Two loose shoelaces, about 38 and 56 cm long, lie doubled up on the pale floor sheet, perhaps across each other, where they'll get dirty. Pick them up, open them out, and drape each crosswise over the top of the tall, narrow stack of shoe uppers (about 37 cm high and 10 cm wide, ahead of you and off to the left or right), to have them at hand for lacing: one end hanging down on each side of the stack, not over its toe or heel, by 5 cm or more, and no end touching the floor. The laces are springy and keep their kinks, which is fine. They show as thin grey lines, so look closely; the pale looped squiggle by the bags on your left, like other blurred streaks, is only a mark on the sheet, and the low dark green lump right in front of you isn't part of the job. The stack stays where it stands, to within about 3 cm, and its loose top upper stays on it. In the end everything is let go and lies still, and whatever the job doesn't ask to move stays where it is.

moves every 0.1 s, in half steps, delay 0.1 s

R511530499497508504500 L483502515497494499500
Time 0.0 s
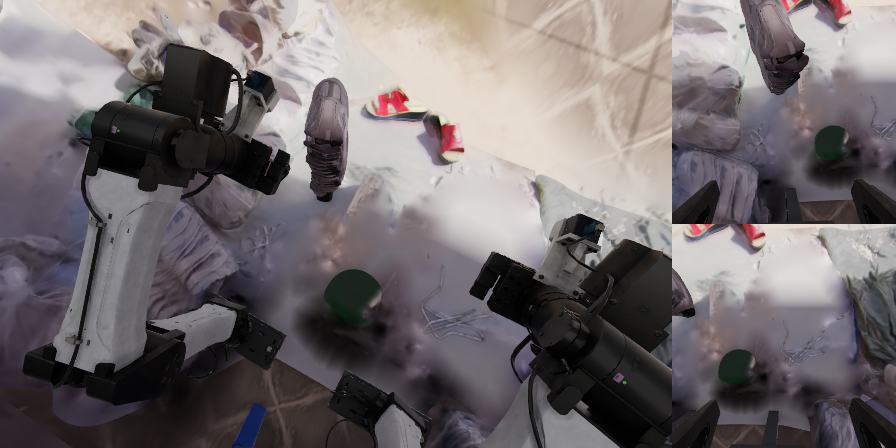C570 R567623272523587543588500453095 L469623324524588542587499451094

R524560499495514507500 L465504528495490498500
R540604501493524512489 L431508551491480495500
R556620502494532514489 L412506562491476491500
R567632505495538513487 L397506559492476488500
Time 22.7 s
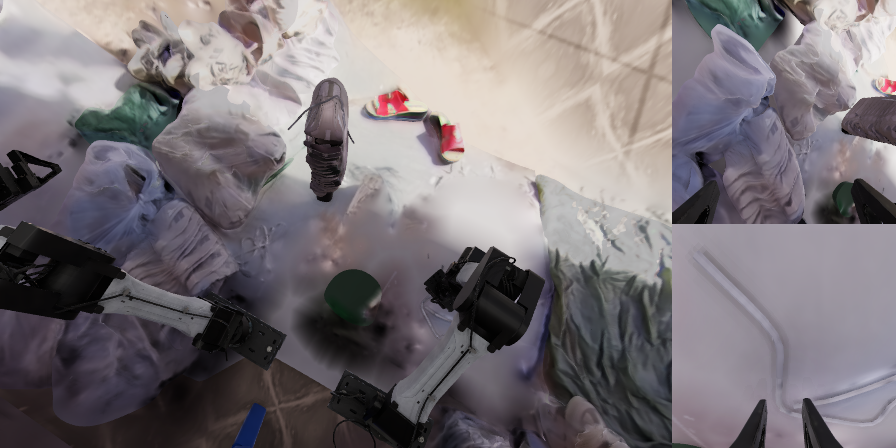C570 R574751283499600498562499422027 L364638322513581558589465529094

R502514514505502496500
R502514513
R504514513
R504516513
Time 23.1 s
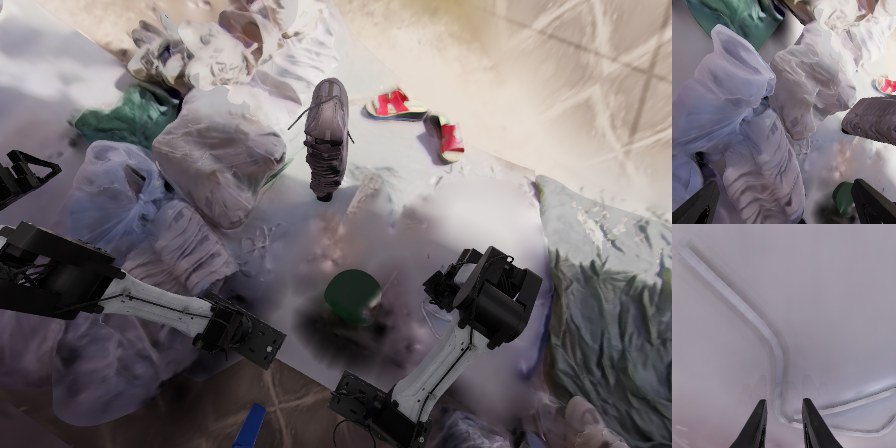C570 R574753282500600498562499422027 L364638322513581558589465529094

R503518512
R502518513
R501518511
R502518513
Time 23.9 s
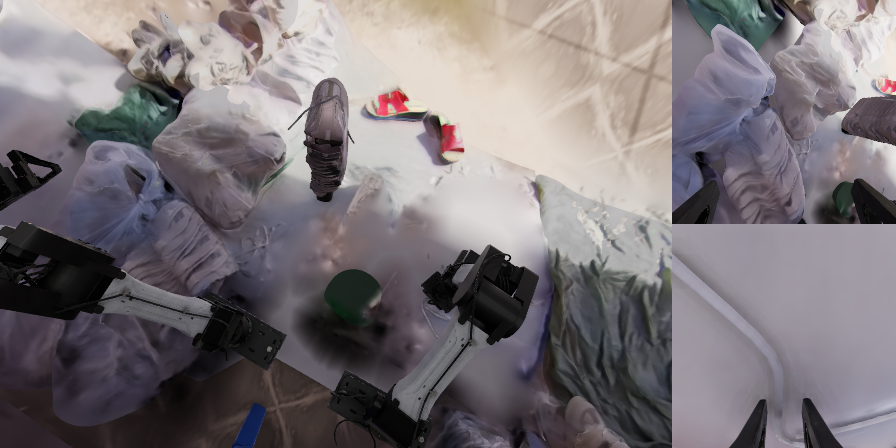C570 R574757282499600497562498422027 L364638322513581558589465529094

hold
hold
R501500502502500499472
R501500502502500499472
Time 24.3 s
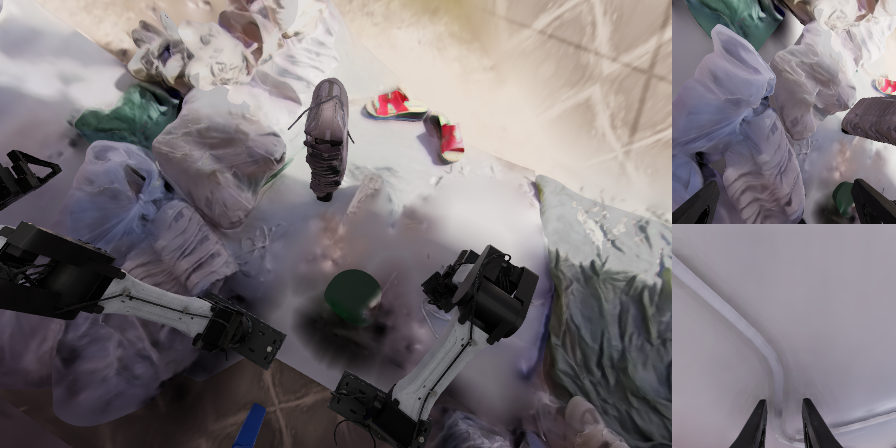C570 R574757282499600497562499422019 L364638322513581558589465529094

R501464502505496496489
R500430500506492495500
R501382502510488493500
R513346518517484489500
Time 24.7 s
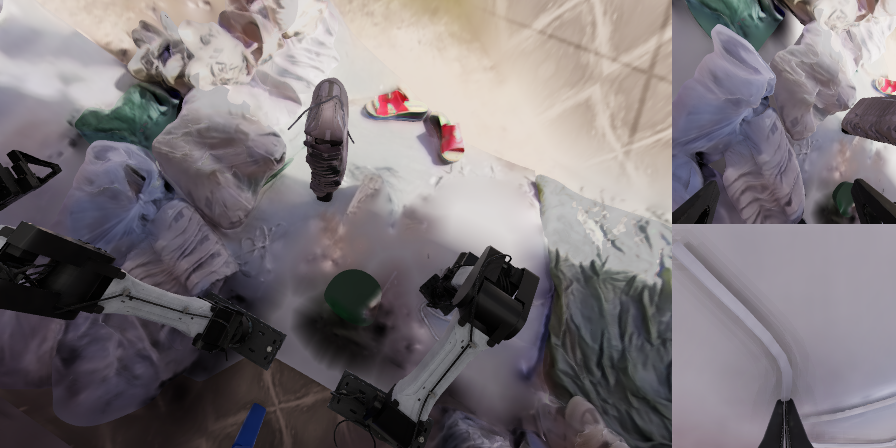C570 R572754280499600497563498423003 L364638322513581558589465529094

R520328528522480485498
R512330521521478488498
R497340512515478490498
R486346507512478492498
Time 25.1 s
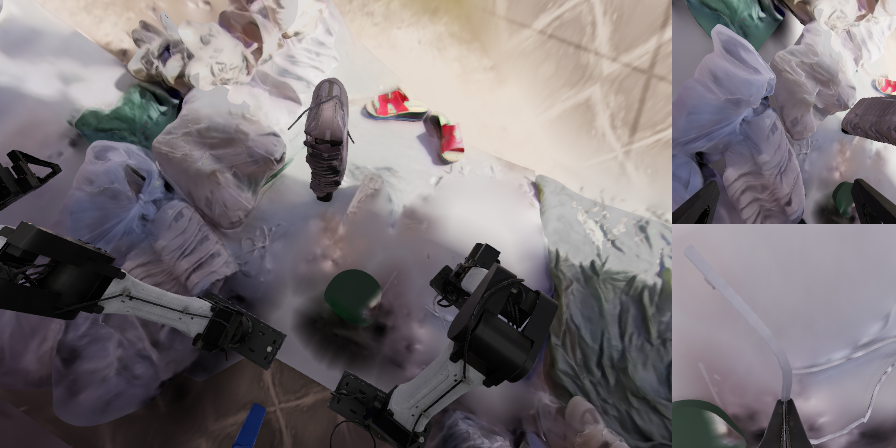C570 R576729284507599508570501428003 L364638322513581558589465529094

R477356513512476492498
R471366518514472491498
R465388524514464487498
R463404525516458483498
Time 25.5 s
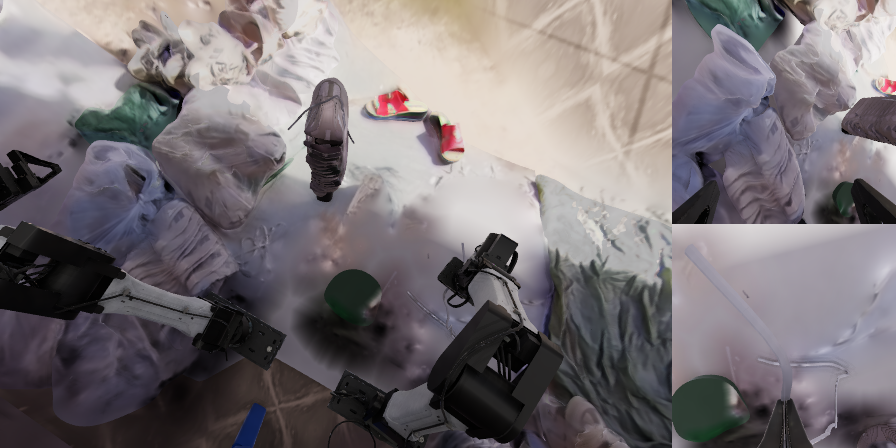C570 R575707287512598517577501436003 L364638322513581558589465529094

R465416528516456479498
R468418531520454477498
R479438526515466481498
R489458519512478488498
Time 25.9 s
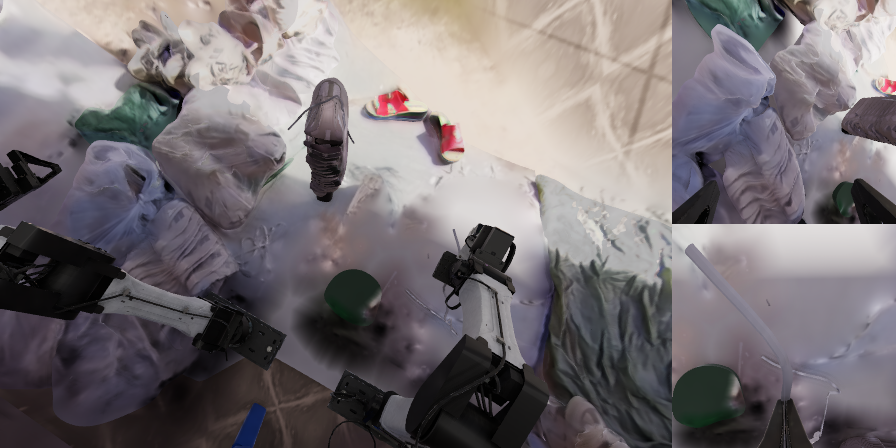C570 R570696291517595526588498453003 L364638322513581558589465529094

R494476512508490494498
R495484509506494495498
R495484509507496497498
R495482509507496497498
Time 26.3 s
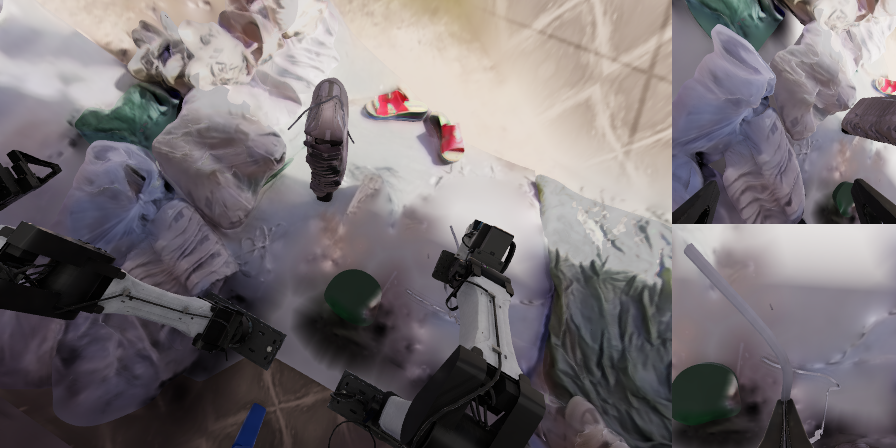C570 R570694291517594528590496458003 L364638322513581558589465529094

R499482512507496497498
R501482511507498497498
R502490508
R500496504
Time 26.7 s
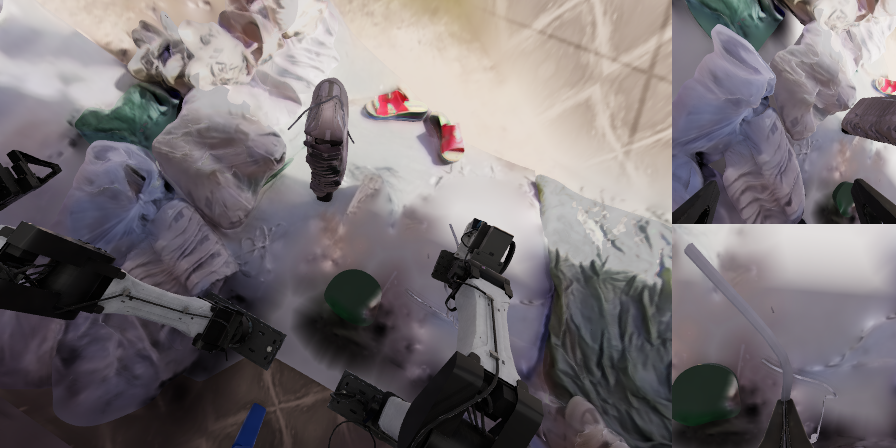C570 R569692292518593531591495459003 L364638322513581558589465529094

hold
hold
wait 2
R487474520507486492498
R474448539515472484498
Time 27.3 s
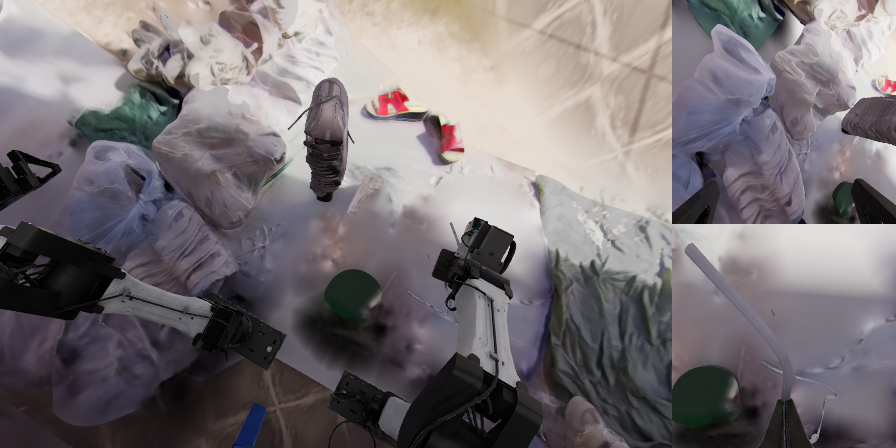C570 R569691293519593532591496459003 L364638322513581558589465529094

R462416563523454473498
R457396576528446466498
R456388583531440463498
R458382592532438460498
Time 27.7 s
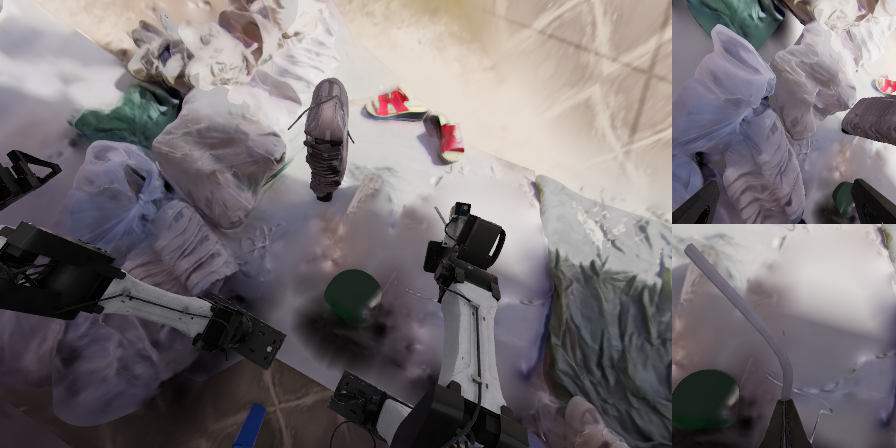C570 R562681301520587545597488480003 L364638322513581558589465529094

R460374597534438459498
R459368600537436458498
R456370601537436458498
R452372603537434458498
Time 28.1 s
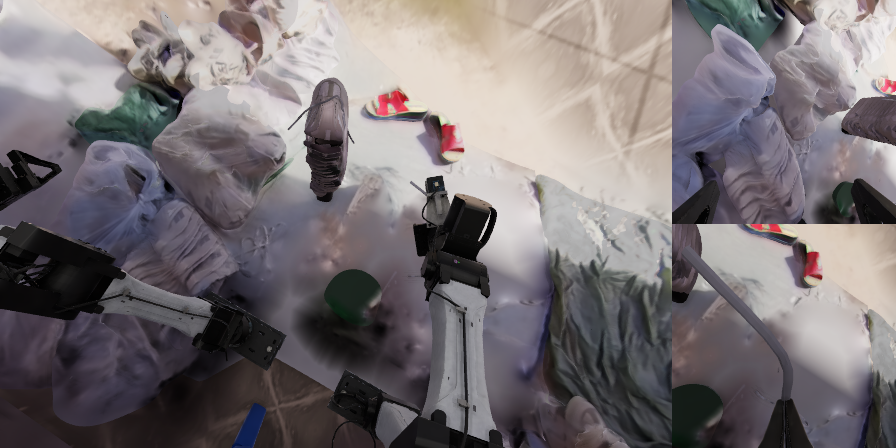C570 R554665314517575564595471509003 L364638322513581558589465529094

R446378608539436457498
R441384613543438455498
R436404620544444452498
R433416623545448450498
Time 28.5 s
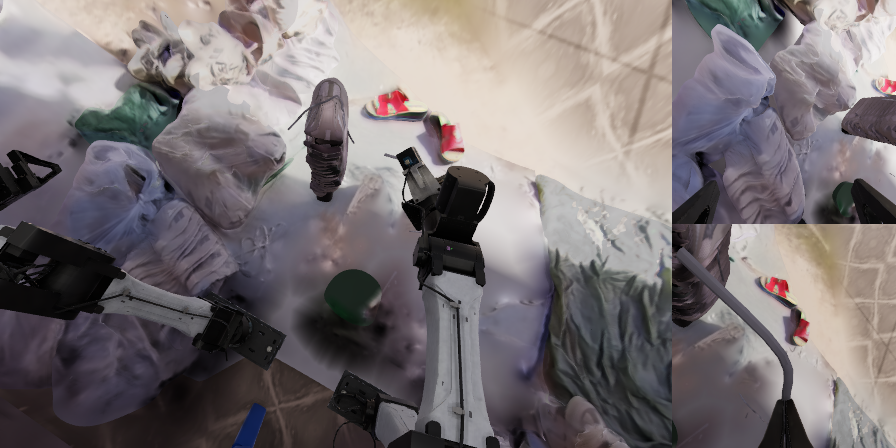C570 R545647328507559581581449530003 L364638322513581558589465529094

R431418629546450449498
R431412633550452447498
R428410631554452447498
R420414623556452446498
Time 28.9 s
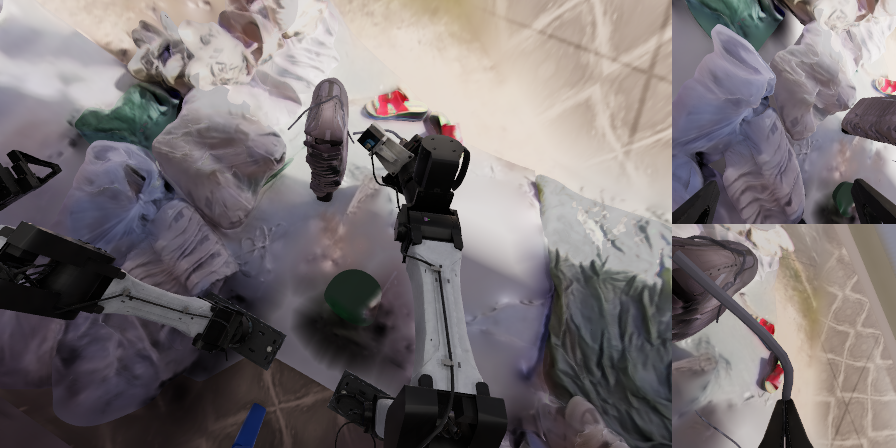C570 R533638346495542591556426538003 L364638322513581558589465529094

R398430598543464461498
R380444578532478474498
R365462556520490486498
R367478546514500493498
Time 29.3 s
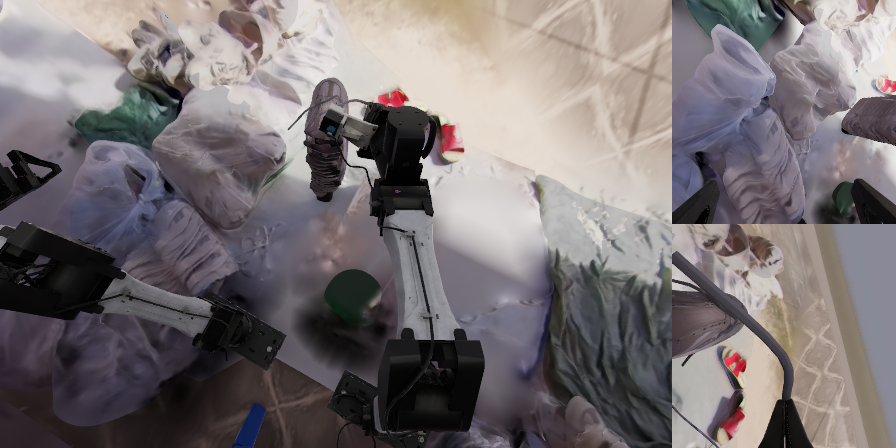C570 R514631360481528594534412533003 L364638322513581558589465529094

R379502549507508497498
R392522557504514498498
R396530561503516501498
R396536561502516504498
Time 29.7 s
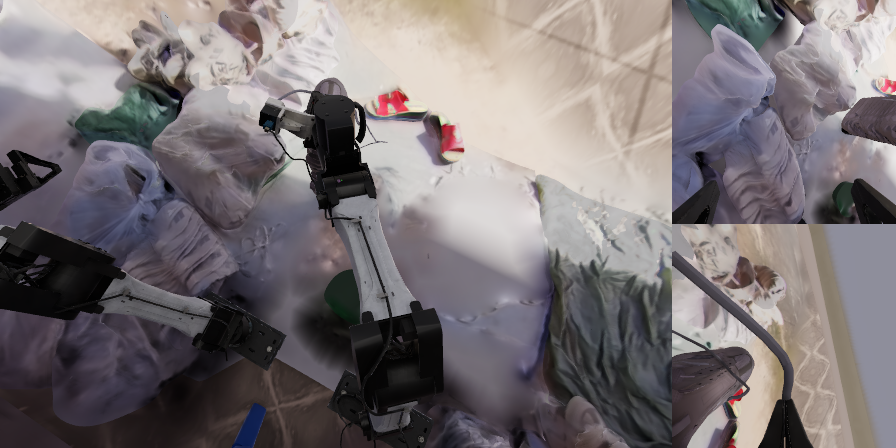C570 R488630365477525594529409531003 L364638322513581558589465529094

R395540559502516504498
R395544559503516505498
R420568554502516504498
R442594550499516503498
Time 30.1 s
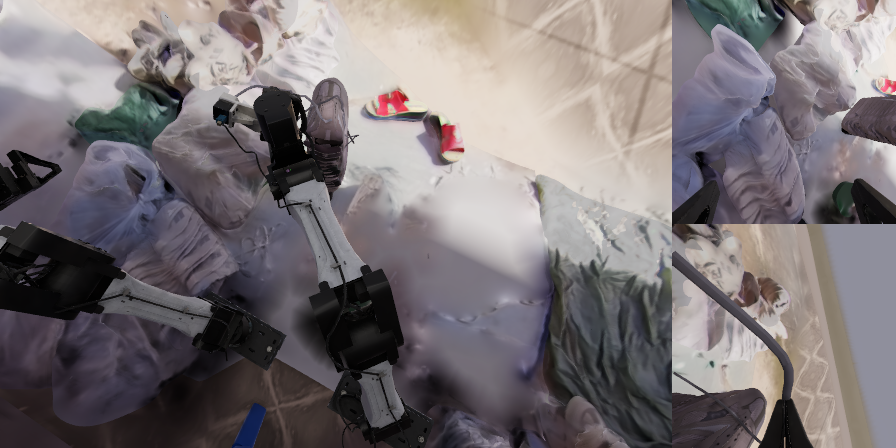C570 R467636372477524594529409530003 L364638322513581558589465529094

R476616547499514503498
R494616547503514505498
R499610545505512506498
R496606542508510507498
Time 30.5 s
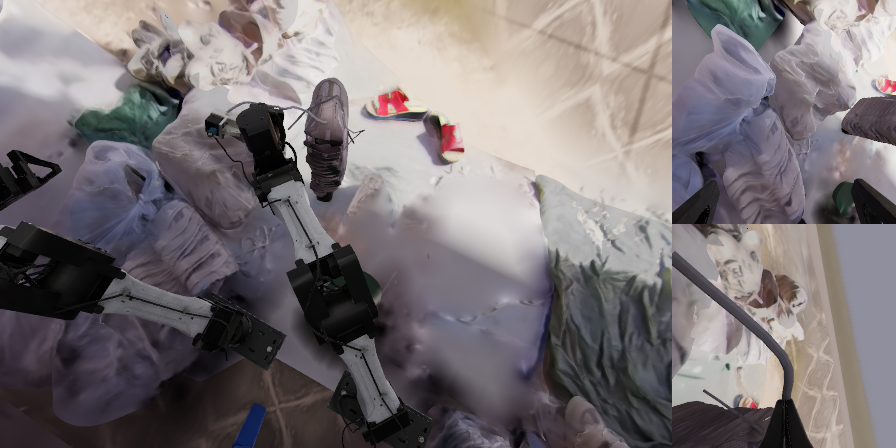C570 R460655376480528594527410533003 L364638322513581558589465529094

R492608539509510509498
R490610538509508509498
R495594531505514502498
R500578527502520495498
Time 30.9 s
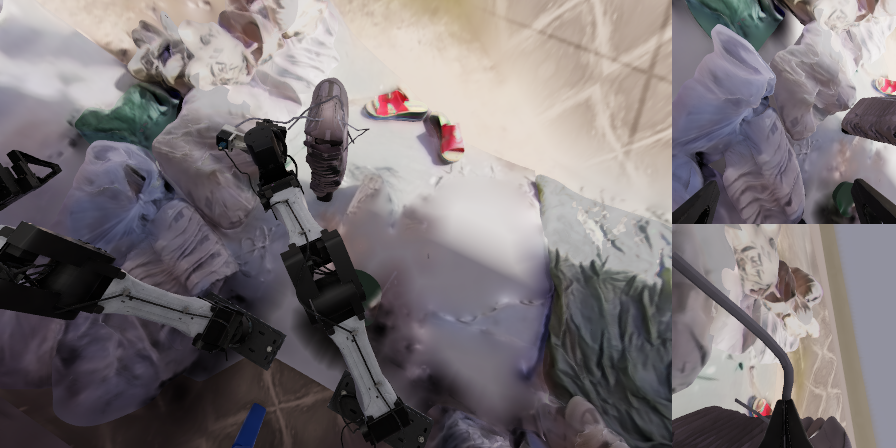C570 R458672380481529594527410533003 L364638322513581558589465529094

R513546518495534480498
R523532511486544467498
R538536500476552454498
R548554490468556447498
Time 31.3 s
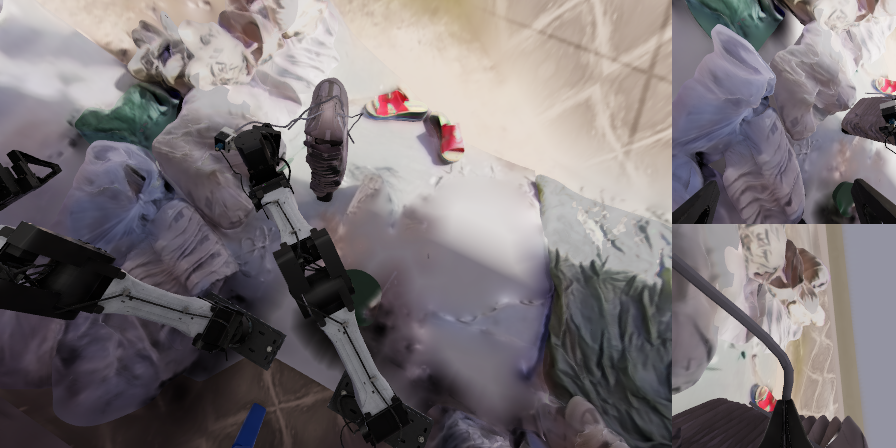C570 R457678383495532595523408532003 L364638322513581558589465529094

R551570486468544458498
R551582482473532467498
R549582481478520477498
R538562491486514485498
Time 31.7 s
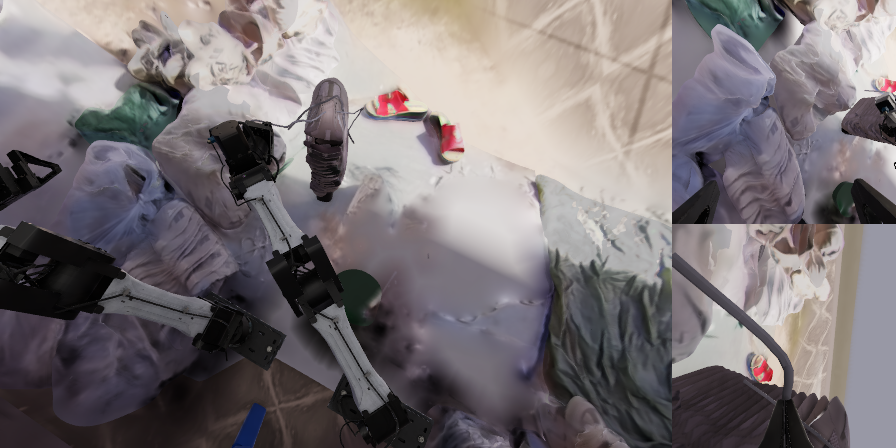C570 R459679382515539591514408537003 L364638322513581558589465529094

R528548498491512491498
R526542499494510492498
R521534501496508495498
R514520502
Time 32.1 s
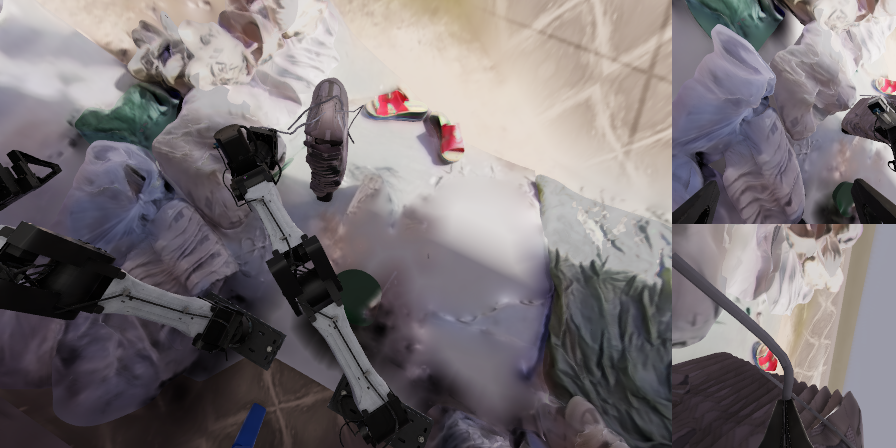C570 R461684380520542588511409541003 L364638322513581558589465529094

R506504504
R504498505
R502494504
R502492504
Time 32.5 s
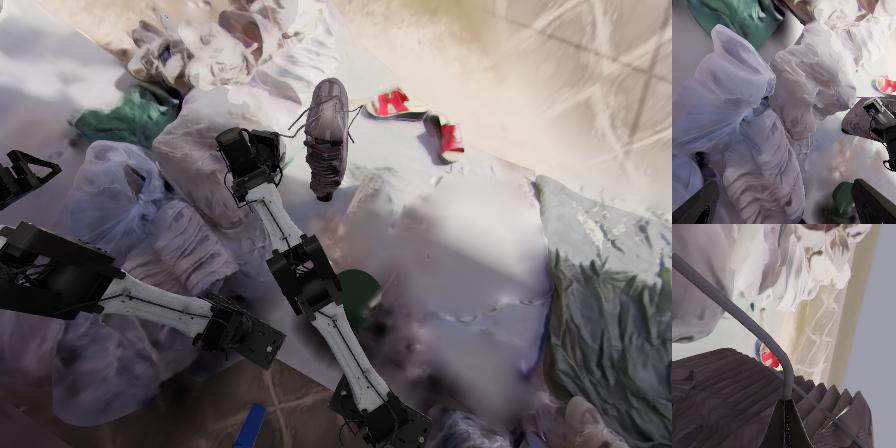C570 R462687380522543587510410542003 L364638322513581558589465529094

R500492504
R500492504
R499492503
hold
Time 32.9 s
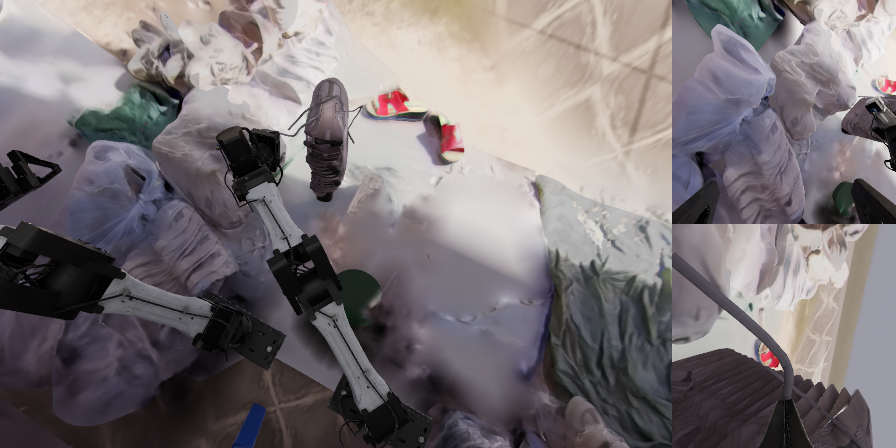C570 R462686380522543588511410541003 L364638322513581558589465529094

hold
hold
R497502499500500500526
R498502501500500500526
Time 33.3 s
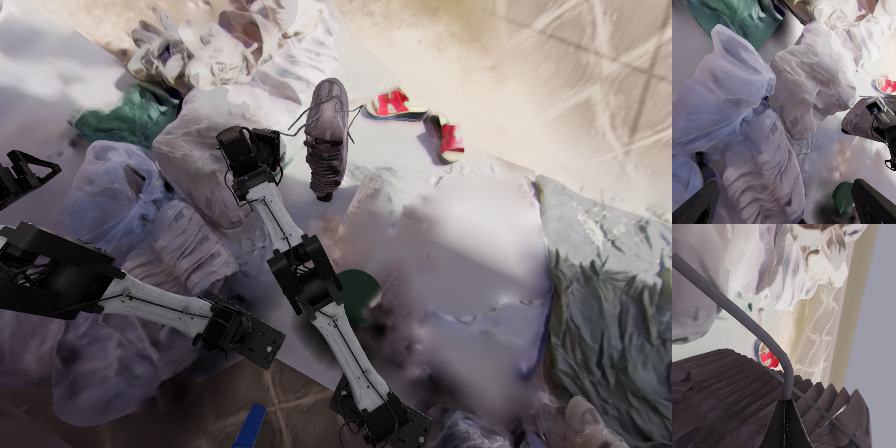C570 R462686381522543588511410541006 L364638322513581558589465529094

R498502501500500500519
hold
hold
hold
